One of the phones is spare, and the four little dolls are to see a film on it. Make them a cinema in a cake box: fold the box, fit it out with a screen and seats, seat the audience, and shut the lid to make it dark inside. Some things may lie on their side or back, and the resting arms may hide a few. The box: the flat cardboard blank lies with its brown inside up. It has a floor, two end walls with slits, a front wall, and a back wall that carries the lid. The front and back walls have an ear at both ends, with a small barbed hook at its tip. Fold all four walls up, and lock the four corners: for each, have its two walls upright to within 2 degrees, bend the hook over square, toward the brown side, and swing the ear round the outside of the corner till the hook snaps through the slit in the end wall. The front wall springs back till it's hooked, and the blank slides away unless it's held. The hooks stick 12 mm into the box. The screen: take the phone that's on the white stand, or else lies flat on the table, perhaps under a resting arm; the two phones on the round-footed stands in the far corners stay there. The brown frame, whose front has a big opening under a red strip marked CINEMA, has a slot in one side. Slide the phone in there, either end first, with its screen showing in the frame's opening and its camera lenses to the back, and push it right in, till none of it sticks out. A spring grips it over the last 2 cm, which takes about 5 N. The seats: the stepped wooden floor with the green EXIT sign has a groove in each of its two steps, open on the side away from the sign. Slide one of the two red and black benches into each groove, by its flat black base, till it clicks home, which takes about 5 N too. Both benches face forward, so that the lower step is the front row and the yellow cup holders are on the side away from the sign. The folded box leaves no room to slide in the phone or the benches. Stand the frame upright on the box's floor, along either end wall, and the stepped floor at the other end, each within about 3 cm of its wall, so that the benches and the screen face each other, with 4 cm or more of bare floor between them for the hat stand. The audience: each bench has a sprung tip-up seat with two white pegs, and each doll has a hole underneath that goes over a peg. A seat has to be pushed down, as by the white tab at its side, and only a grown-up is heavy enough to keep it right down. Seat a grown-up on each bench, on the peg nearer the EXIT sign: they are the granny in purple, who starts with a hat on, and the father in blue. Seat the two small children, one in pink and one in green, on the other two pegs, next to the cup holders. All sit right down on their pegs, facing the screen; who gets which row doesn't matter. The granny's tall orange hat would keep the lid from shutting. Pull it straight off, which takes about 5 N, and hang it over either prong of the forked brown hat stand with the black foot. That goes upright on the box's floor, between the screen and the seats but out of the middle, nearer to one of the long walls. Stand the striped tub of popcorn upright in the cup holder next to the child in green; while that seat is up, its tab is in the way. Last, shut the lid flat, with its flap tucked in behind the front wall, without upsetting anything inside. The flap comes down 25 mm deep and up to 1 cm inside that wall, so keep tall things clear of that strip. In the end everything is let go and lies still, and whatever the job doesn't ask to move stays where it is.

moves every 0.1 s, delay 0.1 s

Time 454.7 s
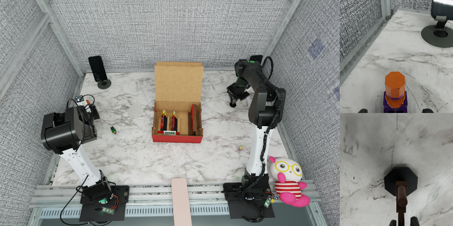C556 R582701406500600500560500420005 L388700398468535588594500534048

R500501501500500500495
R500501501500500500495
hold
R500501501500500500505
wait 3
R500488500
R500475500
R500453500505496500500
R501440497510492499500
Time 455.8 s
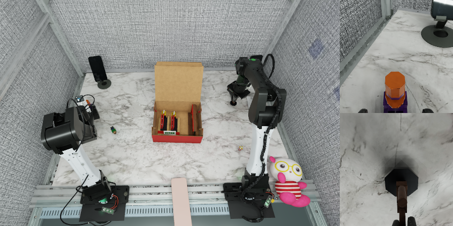C556 R582697407500600503561502420005 L388700398468535588594500534048

R501438493511490499500
R501435494514489499500
R501444497513490498500
R501456498511491498500
R497465497509491498500
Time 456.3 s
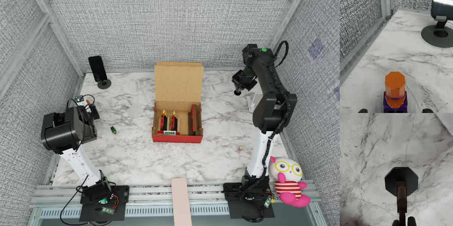C556 R582674406500598518570513430005 L388700398468535588594500534048

R494470494507491498500
R486476489505491498500
R480482485504492498500
R473489479501491498500
R470496474499491498500
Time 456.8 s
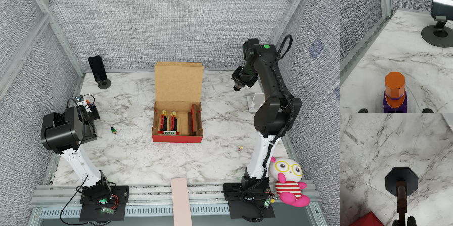C556 R577667402500597523577515437005 L388700398468535588594500534048

R469499474498491498500
R477500478499494498500
R477499479499494498500
R476499477499494498500
R472499474499494497500
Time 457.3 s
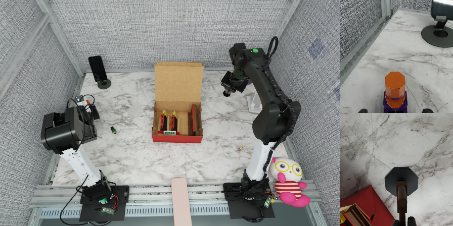C556 R564666393497598519584513448005 L388700398468535588594500534048

R477499477499495498500
R478499477499496498500
R478500476498496498500
R474502472497495498500
R478502476498496498500
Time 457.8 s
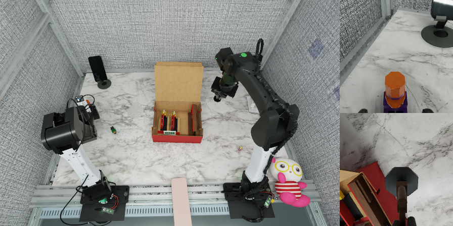C556 R551666384496599516590511458005 L388700398468535588594500534048

R478501476498496498500
R478500475498496498500
R474501472497495498500
R478501475497496498500
R478502475497497498500
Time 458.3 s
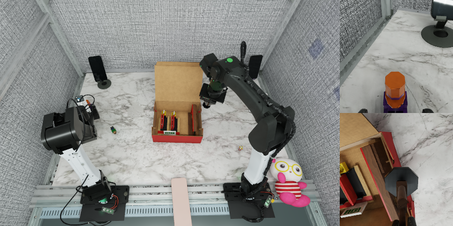C556 R537666375494599513595509469005 L388700398468535588594500534048

R478502475497497498500
R474501472497495499500
R478501476498496499500
R477501477498497499500
R476500477498498499500
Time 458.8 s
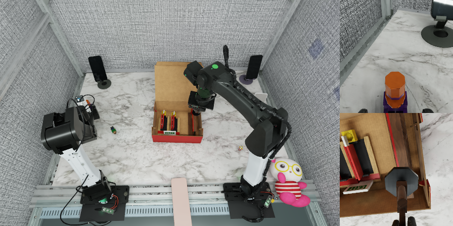C556 R526666365494599509597508479005 L388700398468535588594500534048

R476502478498498499500
R475503480498497500500
R481513486497497498500
R485521491496496497500
R490531495496496496500
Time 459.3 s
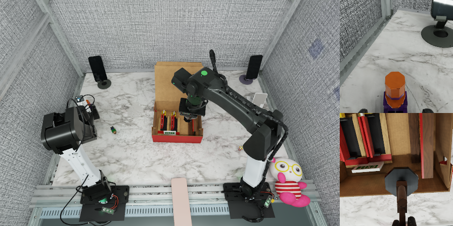C556 R516666357493600507599507487005 L388700398468535588594500534048

R493538499496496496500
R496540500496495495500
R496536503497495496500
R496532503498495497500
R497524502498496498500
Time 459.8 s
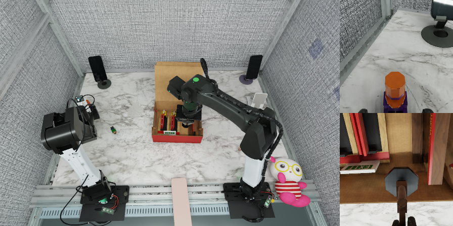C556 R515675355497600503600503491005 L388700398468535588594500534048

R498522502498497498500
R498521502498497498500
R499523500497497497500
R500524500497497497500
R500523500497498497500
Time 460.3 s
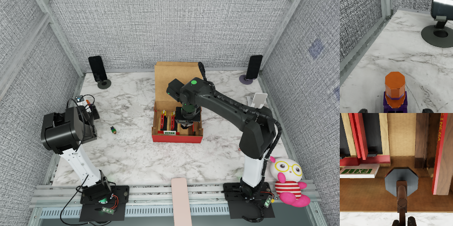C556 R514680356497600502600503495005 L388700398468535588594500534048

R500523500497498497500
R500520500497498497500
R501518499498499497500
R501516499498499497500
R501514499498499497500
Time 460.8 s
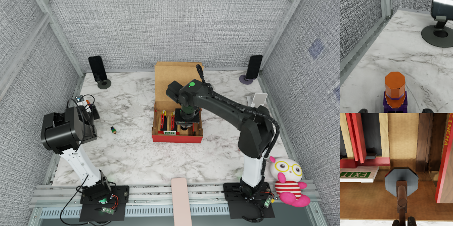C556 R514682356498600502600502497005 L388700398468535588594500534048

R501513499498499497500
R501513499498499497500
R502512499498500497500
R502508499
R501503500
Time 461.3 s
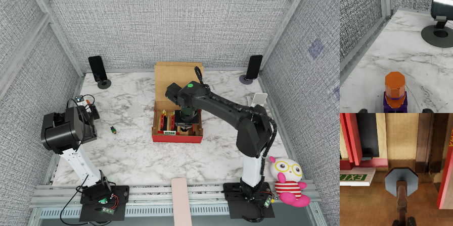C556 R514686356500600499600500497005 L388700398468535588594500534048

hold
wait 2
R501508501
R501517501
R501524501
R499524503
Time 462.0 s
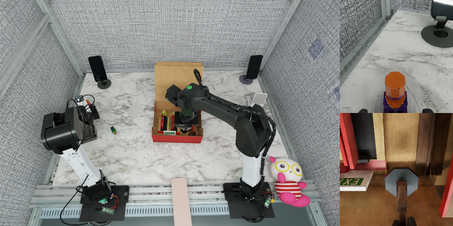C556 R515690355501600499600499497005 L388700398468535588594500534048

R497517505
R497514505502501502500
R497512505503501502500
R498511504
R499509504
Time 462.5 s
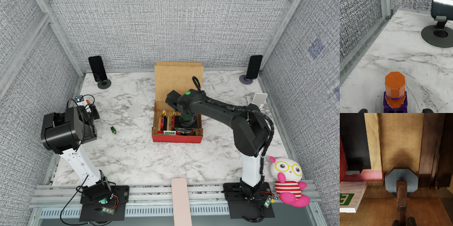C556 R515696355501600499600499497005 L388700398468535588594500534048

R498507504
R499508503
R500508503
R500509502
R500507502
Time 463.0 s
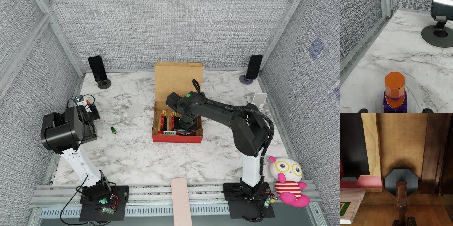C556 R514699356500600500600500497005 L388700398468535588594500534048

R500504502
R500502502
R501501502
hold
hold
